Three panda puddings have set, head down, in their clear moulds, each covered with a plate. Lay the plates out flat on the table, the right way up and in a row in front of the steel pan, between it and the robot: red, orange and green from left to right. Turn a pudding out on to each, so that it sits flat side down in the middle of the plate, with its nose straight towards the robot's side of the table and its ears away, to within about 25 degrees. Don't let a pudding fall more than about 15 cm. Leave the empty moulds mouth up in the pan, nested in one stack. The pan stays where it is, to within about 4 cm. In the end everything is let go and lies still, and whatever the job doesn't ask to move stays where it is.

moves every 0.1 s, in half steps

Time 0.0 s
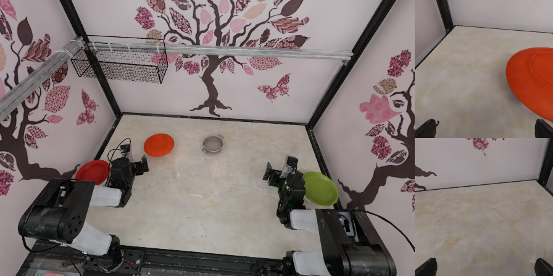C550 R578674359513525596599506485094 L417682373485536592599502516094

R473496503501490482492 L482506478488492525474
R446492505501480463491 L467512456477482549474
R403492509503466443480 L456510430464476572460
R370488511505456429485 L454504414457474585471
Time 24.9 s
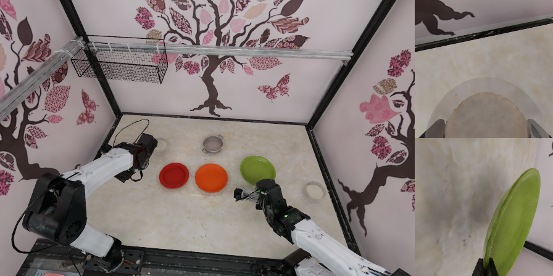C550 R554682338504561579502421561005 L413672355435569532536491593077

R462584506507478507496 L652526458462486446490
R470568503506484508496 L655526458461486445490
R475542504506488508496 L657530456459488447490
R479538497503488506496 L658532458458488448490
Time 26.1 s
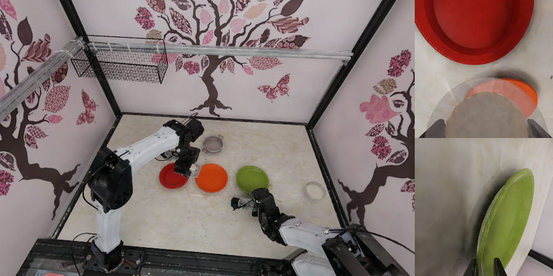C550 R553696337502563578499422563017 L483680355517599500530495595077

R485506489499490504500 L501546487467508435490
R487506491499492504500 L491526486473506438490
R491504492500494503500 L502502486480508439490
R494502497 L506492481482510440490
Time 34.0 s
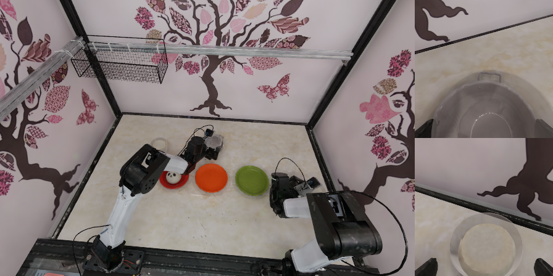C550 R609686335589530533535500406093 L509693404553535578583499444093

R534528525501492501500 L471436446496502502500
R535520524501492501500 L462420432492502503500
R533510520501496501500 L439416412471500517495
R528510514 L422420396453498528495
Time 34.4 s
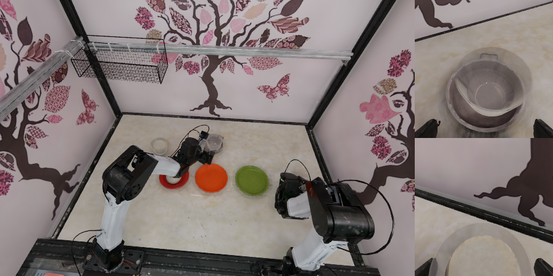C550 R616689336590531532534499406093 L500687392549546574583499445090

R515510511500496503495 L404424383441496532495
R505508513501496501495 L388436371434494537500
R498508511 L378470361425492540500
R496508510 L377486355423492543500
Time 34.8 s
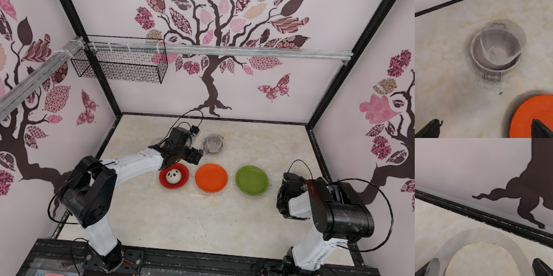C550 R618689336590531532534498406089 L484675377536572559586500448087

R496506510503496503480 L382490360425492540500
R496506510503496503480 L385488359428492537500
R496506507501496501489 L391496370435492533500
R496506507501496501490 L398502380443492529500
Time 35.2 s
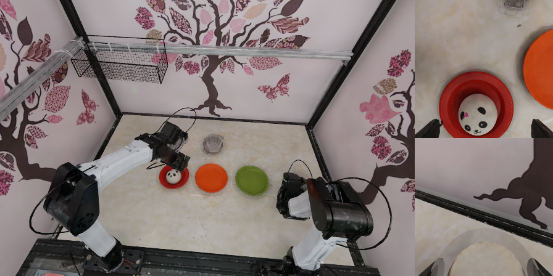C550 R618689337589530533535499406080 L467676361517593533589500454087

R497488497492498503490 L424504406456494522500
R497472486483498504490 L444500430468496514500
R497440492492498503490 L468488458483500506500
R500412500506500500490 L486482474493502502500
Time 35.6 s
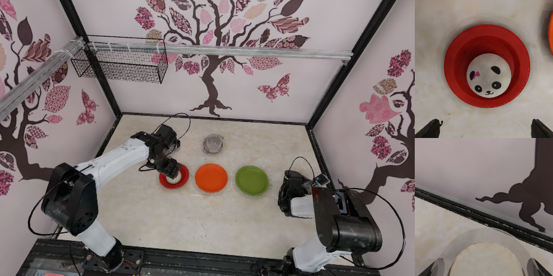C550 R617684337588532534537498407080 L459679352508598518590501457087

R500436503506502500490 L495480482
R501466499 L499478486
R501494490494502500490 L501478487
R502498489 L502478489
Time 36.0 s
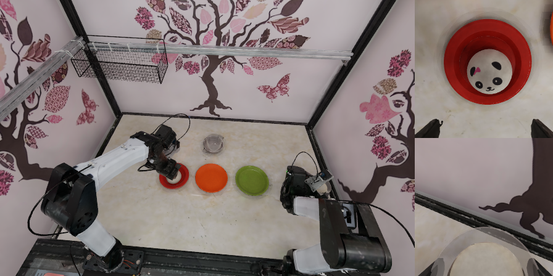C550 R617679338588532535537499407080 L458679351507598517590501456087

R501492493 L502478491
R503490494 L503484494
R503488494 L504490498
R503488497504504498490 L504494501
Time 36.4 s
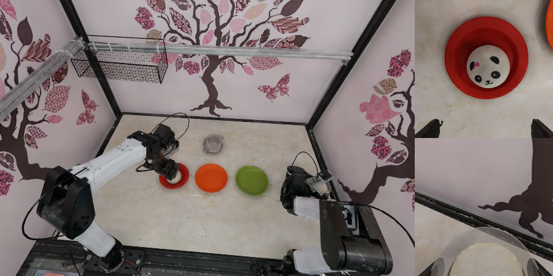C550 R617679338588533535537499407080 L458677350508598517590501456087

R503492497 L506496503
R503496497 L504496504
R503496497 L503498503
R501496499
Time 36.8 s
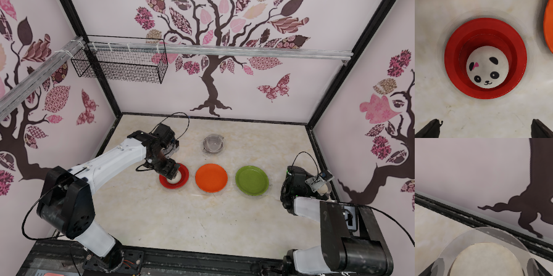C550 R617678337588533534536499407080 L458676350508598517590500456087

hold
hold
hold
hold
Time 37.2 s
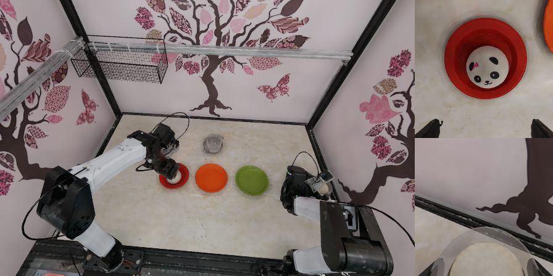C550 R617678337589532533535500406080 L458676350508598517590500456087

hold
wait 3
R484510488491502510490 L496480529519506488500
R465520476483504522490 L491460557537512477500
R447512478483502528490 L474438582562516465507
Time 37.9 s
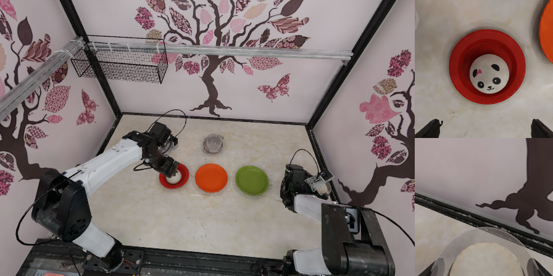C550 R615677337588537532534500406080 L457673354515595526589499454088

R434508480484502532490 L461426599579520455507
R427510479483500536490 L452432603587522455500
R420512478481500542490 L452436608591524453500
R406512479480500549490 L452448605596524457500
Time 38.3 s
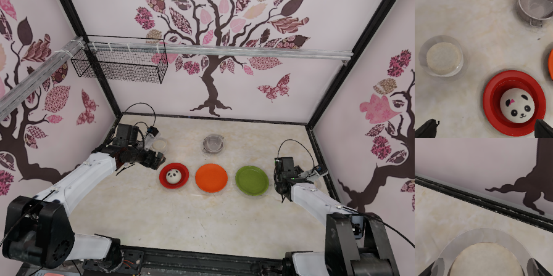C550 R604674339580550532535504407080 L445667367535574557587497452093

R394512479480500555490 L449450603600526459500
R368516485479500565490 L449488589592522465500
R347526487474498573490 L448522577585520469500
R330532493471496579490 L461568551553514478500
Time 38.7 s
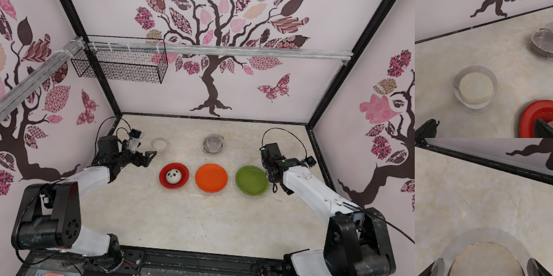C550 R584670344560572535537514408080 L434674378547545576586498448093

R326534495474496582490 L469588528529508480500
R324538494472496581490 L484544518522506488500
R323540492472496581490 L498500511521506492500
R321546497472492581490 L505474507520506496500
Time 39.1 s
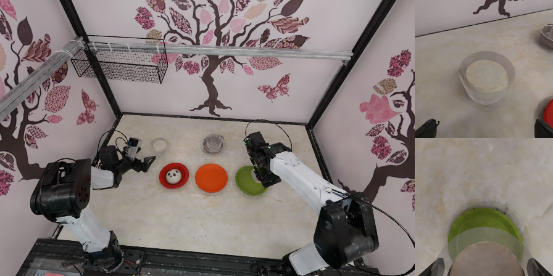C550 R558672349527590533534523409080 L430684381551537578585497447093

R322550502477490582490 L503482503514504497500
R340554503477488585490 L501494499506502497500
R353556507480486587490
R401550502480486584490 L500506494
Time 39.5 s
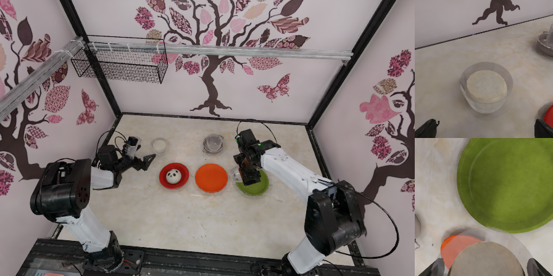C550 R537678352490596527528529408080 L431681382552533579584499445093

R443550494477484582490 L498508496
R482548487475488575490 L500508497
R492542482478488569490 L499508499
R486530479480484566490 L500508500
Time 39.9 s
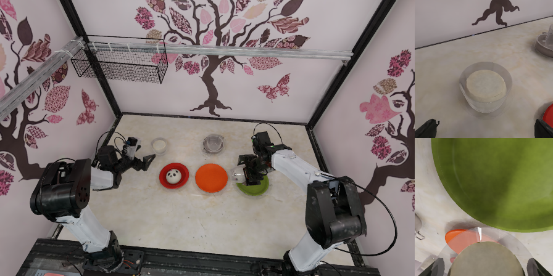C550 R538684353461590520517528405080 L431681381552532579584498445093

R484520480482484565490 L501508499
R482510481484484562490 L500504500
R486504477483486560490
R493500478484490553490
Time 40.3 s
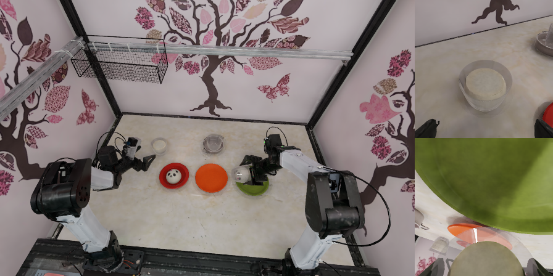C550 R540686354440579514511526404080 L431682381552533579584498445093

R498498482484494547490
R493498480486494536490
R485494481490492529490
R478492483494492522490
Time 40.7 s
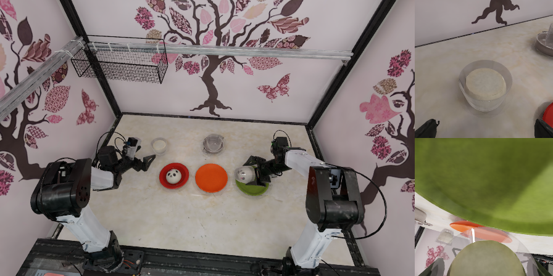C550 R543686353432572513508524403080 L431682381552533579584498445093

R479492484494492519490
R479494484494494516490
R482496484494494516490
R485498487495494514490
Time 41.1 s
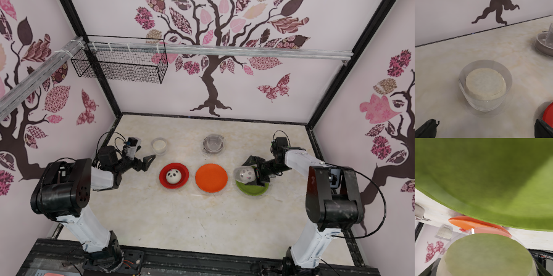C550 R541686353429569511508524403080 L431682381552533579584498445093

R488498489496496510490
R493498493497498506490
R496498496
hold
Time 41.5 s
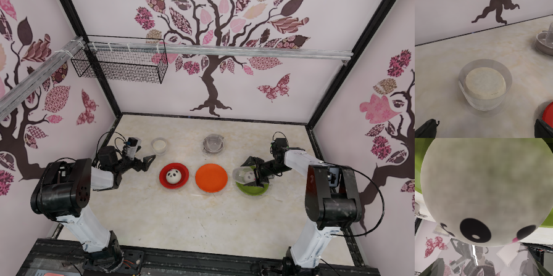C550 R540685352426567509509523403080 L431682381552533579584498445093

hold
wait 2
R511486499502504474490 L507514520503498500500
R523468502505506450490 L514530538506496500500
R520442513520504434490 L527544557503496500500
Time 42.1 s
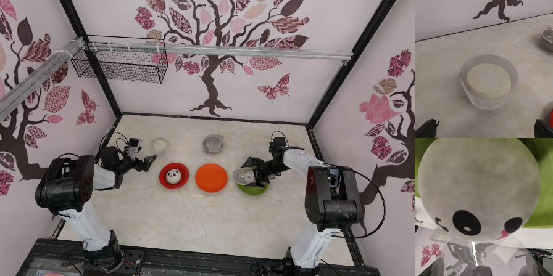C550 R541685351433574508512521403080 L431687383551535578584496446093

R517418529538502429490 L540542566503496500500
R507416558562502432490 L541514570506498500500
R501426579578504436490 L540496569508498500500
R496434591586502435490 L531484558508498500500
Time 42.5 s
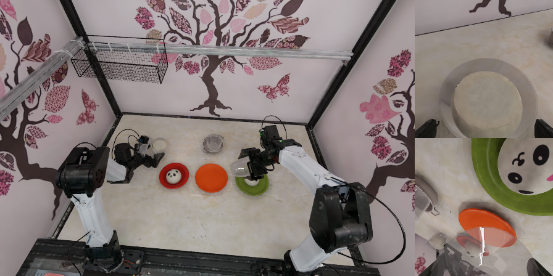C550 R537673356456586527526541413080 L438692393552535578584497446093

R496432596592500438490 L526484546508500500500
R494428592594498439490 L517492526504500498495
R494418592596496439490 L509498511501498499495
R486412593598490440490 L504502504
